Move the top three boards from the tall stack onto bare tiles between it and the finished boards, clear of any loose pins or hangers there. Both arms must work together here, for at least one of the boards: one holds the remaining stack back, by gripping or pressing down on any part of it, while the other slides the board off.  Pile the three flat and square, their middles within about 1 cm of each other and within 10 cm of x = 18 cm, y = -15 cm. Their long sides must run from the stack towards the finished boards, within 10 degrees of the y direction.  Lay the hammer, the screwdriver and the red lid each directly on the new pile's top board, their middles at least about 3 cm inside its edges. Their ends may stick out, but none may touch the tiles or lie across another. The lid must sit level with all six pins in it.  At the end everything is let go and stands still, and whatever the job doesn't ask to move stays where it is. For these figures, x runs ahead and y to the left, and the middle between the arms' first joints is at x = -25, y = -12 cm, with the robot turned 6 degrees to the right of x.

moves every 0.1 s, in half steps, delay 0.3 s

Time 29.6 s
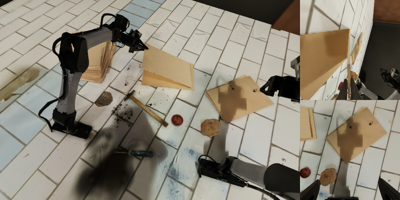C562 R612604314512589544596500473092 L497643412591541491541409505004

L502482501505504495497
L500494502
hold
L499504502
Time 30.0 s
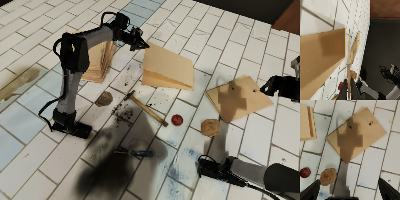C562 R612604314512589544596500473092 L499640412592537490537407500004

L499504502
hold
hold
hold
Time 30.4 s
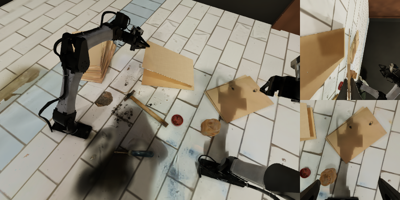C562 R612604314512589544596500473092 L499639412593536489536407499004

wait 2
L505516503500498500508
L511530503
L515548501
L517566494491500504500
L510580491487500507500
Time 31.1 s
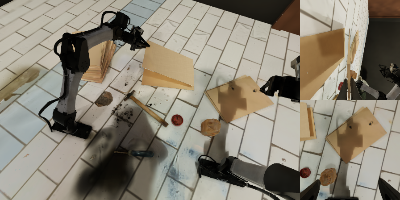C562 R612604314512589544596500473092 L499639413593536490535407497004

L502584491490500509500
L490582494493498514500
L485580496496498519500
L479586499498496527500
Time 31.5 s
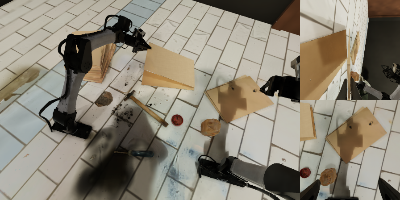C562 R612604314512589544596500473092 L502645414593535489535406496004

L477602506502494533500
L478608511505492538500
L476620512504492542508
L479622513503490545500
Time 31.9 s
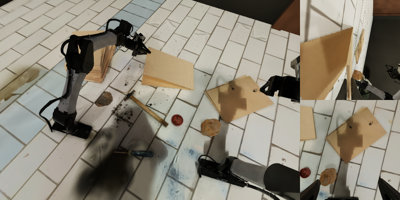C562 R612604314512589544596500473092 L501652412591539486539408497005

L479624513505488544500
L482610511504488542508
L482604509504488540500
L483592508503488536500
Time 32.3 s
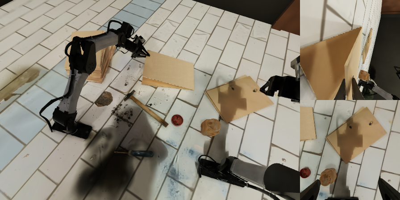C562 R612604314512589544596500473092 L499659412587548486547412494009

L485580506501488531508
L485574506501488529500
L484572504499488529500
L484568502498490527500
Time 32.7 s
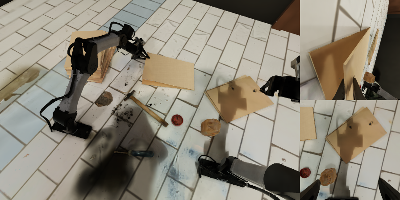C562 R612604314512589544596500473092 L499664413584552487552415493011

L484566502498490525500
L484560504499490523500
L486550503498492519508
L486542503498492517500
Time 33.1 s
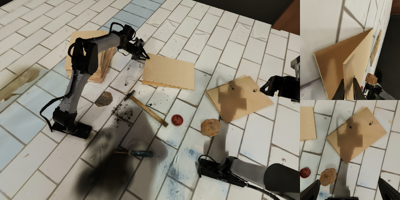C562 R612604314512589544596500473092 L499666413583555488555417493012

L489530505499494513500
L491514504500496508508
L493504506501496504500
L493502506
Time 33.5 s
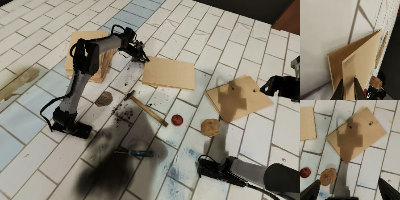C562 R612604314512589544596500473092 L498671413579560489560420495015

L493498504
L497494503
L498494500
L500494500
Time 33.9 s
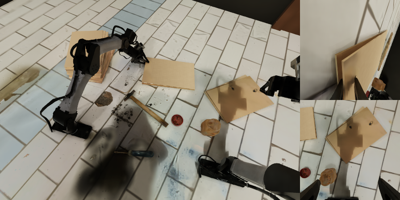C562 R612604314512589544596500473092 L497673412577563490563422495016

L502488500500500498514
L504482499
L494480501
L481480505500500500492
L468476506500500500495
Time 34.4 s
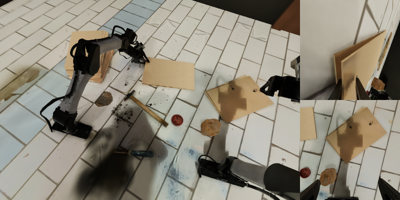C562 R612604314512589544596500473092 L498673412577563490562422495024

L461470509
L460450512507502494510
L458432514508502492510
L453404503509486494515
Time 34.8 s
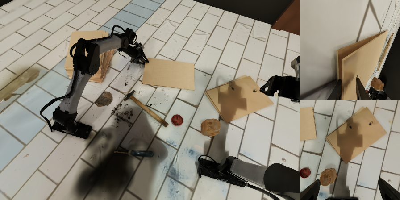C562 R612604314512589544596500473092 L496673412576564489565424498021

L453382491507468496511
L441350475502446500520
L437320468500430498515
L424306467499420496519
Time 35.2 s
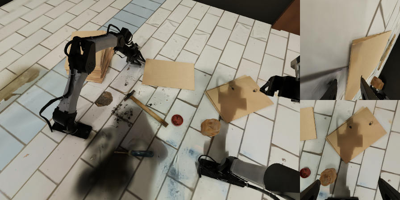C562 R612604314512589544596500473092 L488672410573568491568427504037

L412310468501416496512
L387342468499414496514
L366372467497414497509
L340398467496414499511
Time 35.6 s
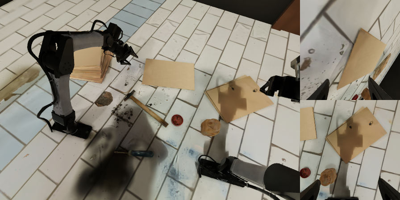C562 R612604314512589544596500473092 L474656403563576515570436531063

L325410466498414499507
L319418468502416500510
L319422466504418501507
L325446473506424501508
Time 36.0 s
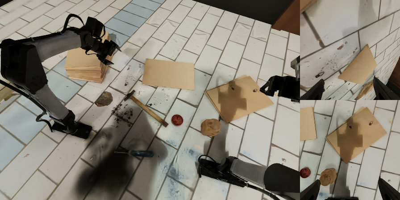C562 R612604314512589544596500473092 L449644395543583536553445565078

L326470480506430501505
L341508491506442501500
L358536500506452499500
L390554512508466498500
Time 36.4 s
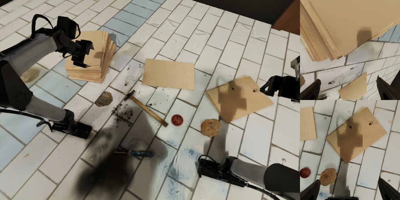C562 R612604314512589544596500473092 L415640389514588546520452585089

L412568519509476496500
L454576522507490494500
L482574519506500492500
L505542519510506491500
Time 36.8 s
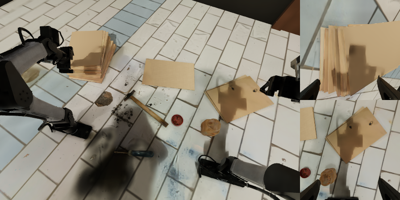C562 R612604314512589544596500473092 L386653388492588546492454588090

L512518518510508491500
L516510506508510490500
L518516498506510490500
L518518491503510489500
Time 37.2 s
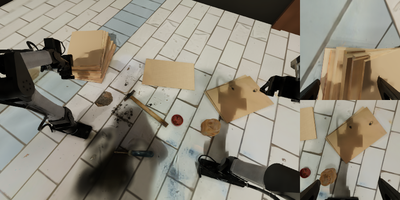C562 R612604314512589544596500473092 L382665389489588546489452587090

L519522485499510488500
L519520487497510488500
L519516487497510488500
L519516487495510489500
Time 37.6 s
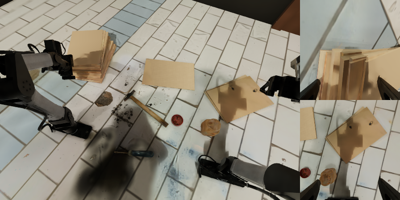C562 R612604314512589544596500473092 L382665390488586550490449585090

L519516487495510489500
L519516487495510489500
L520516489495510489500
L520516489495510489500
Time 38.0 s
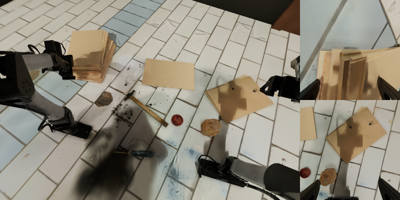C562 R612604314512589544596500473092 L381665390488585551490448585091

L520516489495510489500
L510498491495510489500
L499482494495510489500
L502482481497510488500
L507486471502510489500
L513490462502510491500
L518490456504510493500
L521492458504512493500
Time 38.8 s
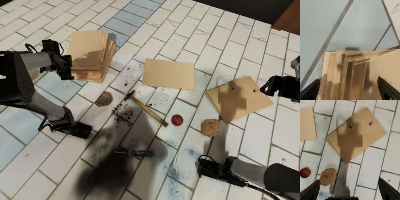C562 R612604314512589544596500473092 L380665388490587548488451587091

L520492456504512493500
L521492458504512491500
L523494457504512491500
L523484470506514490500
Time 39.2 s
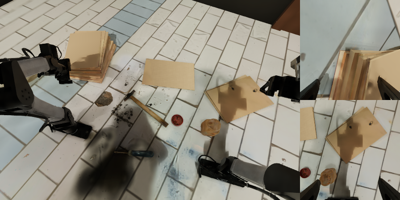C562 R612604314512589544596500473092 L380665379489587547488452587091

L522474482506514490500
L523466509515512492491
L523458534527510493491
L525462554538508497480
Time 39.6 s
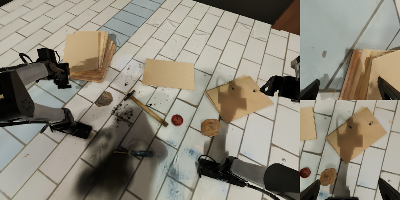C562 R612604314512589544596500473092 L380665373489588545487453588091

L528464565547504497484
L532472564547504497479
L531480560544502495486
L526484549534504496489
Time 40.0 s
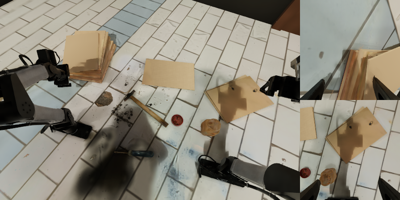C562 R612604314512589544596500473092 L380664376486584553487446583072

L527490535523506494495
L526488522515510492500
L526490514508512492500
L526488512506514492500
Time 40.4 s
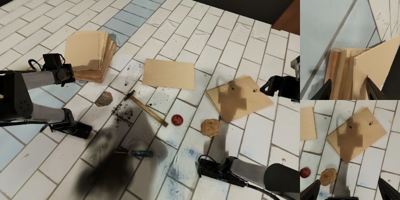C562 R612604314512589544596500473092 L381664383481571568487430570052

L526488512506514492500
L526488512506514492500
L526488512506514492500
L526488512506514492500
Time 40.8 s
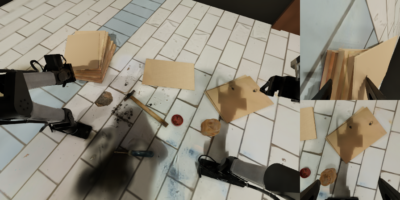C562 R612604314512589544596500473092 L381664384480569569486428568051

L523488511506512492500
L521488509505512495500
L514490509505508497500
L508490506504504499500
L501490504
L497490503
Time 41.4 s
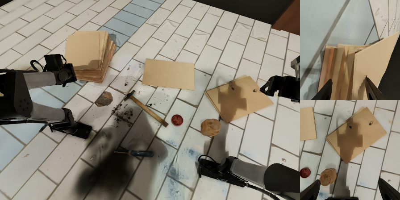C562 R612604314512589544596500473092 L384664385485569571486428568051

L495490503
L495490503
L495492503
L495492503
L497492503
L497492503
L497494503
L497496503
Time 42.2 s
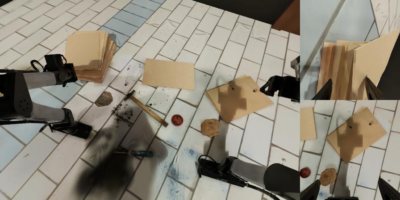C562 R612604314512589544596500473092 L385663385487569571487427567051

L497496503
L497496503
L497496503
L499496502
L492496508
L482496511500502500500
L484500512
L487510507
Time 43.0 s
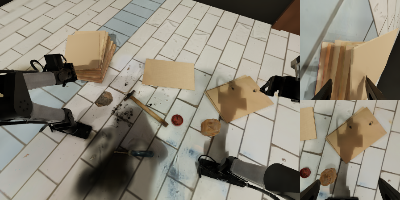C562 R612604314512589544596500473092 L385663386487568572487427567051

L499516502495506497495
L500514502497504497495
L502510501499504496494
L502510501499502496494
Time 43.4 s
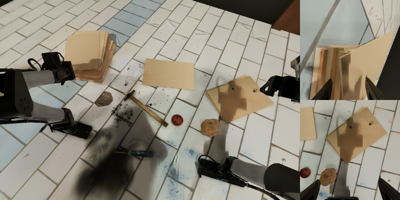C562 R612604314512589544596500473092 L382661387485567573488426566050

L502510501497502497494
L502512500497502497494
L500508502500502498494
L500504502500502498494
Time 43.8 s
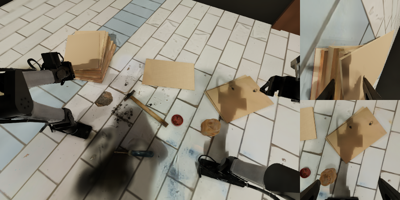C562 R612604314512589544596500473092 L382661387486567573489426566042

L502504500500500498494
L501504498498500500494
L501504498498500500494
L501506496498500500494
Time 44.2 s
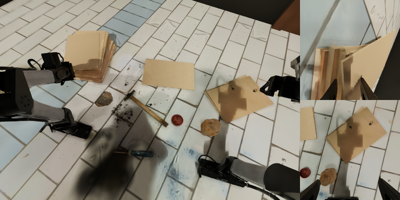C562 R612604314512589544596500473092 L382662388487568573488426567033

L501506496498500500494
L501508496498500500494
L501508494498500499494
L501510494496500499494
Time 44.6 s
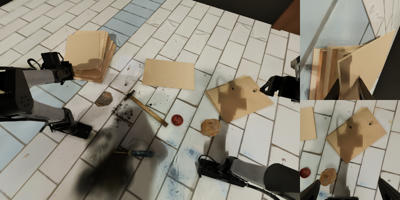C562 R612604314512589544596500473092 L382662388487567573488426566026

L501510494496500499495
L501508494498500499495
R469510516511484493500 L508506490498500499507
R438520532522468489500 L515504486
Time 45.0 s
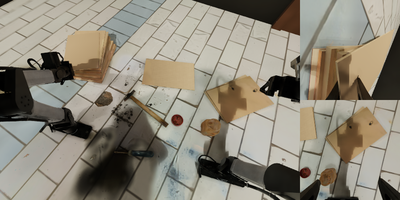C562 R612604314512589544596500473092 L382661388487567573489426566024

R399532541531452484500 L526500479498502499500
R379534544535442481500 L532496472498504500500
R369540546536438479500 L540496470
R372548548536438477500 L542500469498504500500
R375552545533438475500 L542502469498504500500
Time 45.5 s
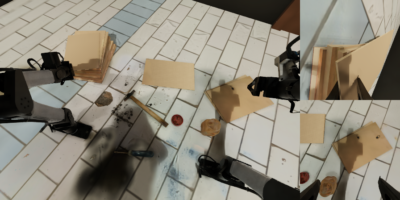C562 R602607322509579560599495491092 L383661387488567573489426566023

R377554544533438474500 L540502470
R379554546534438471500 L538504470500504500500
R379556544536438469500 L536506471
R377558544536436469500 L536506471500504500500
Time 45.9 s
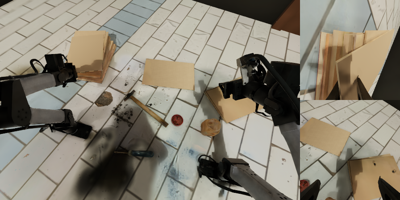C562 R579612333491560579595481525092 L389660383490568573490426567023

R373566545533434467500 L538504470
R368572542533432465500 L538504470498504500500
R365572537533430465500 L536504471
R363570531535428465495 L534506471500502502500
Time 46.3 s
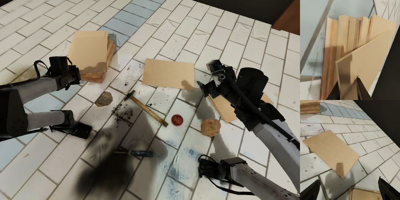C562 R558617344471540587579458545092 L395660380492567573492426567023

R361568530537426464495 L534506469500502502500
R360566526539424466494 L534506469500502500500
R356552527543422467495 L534504469500502500500
R355528529551422471494 L534504471
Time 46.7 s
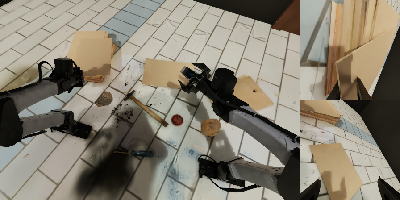C562 R537626354448528581553436556089 L402660376494568573494426567023

R354520525553420473494 L532504472500502500500
R354524519555420474494 L530504472
R355526515555420474494 L530504472502502500500
R356530510555418474494 L532504472
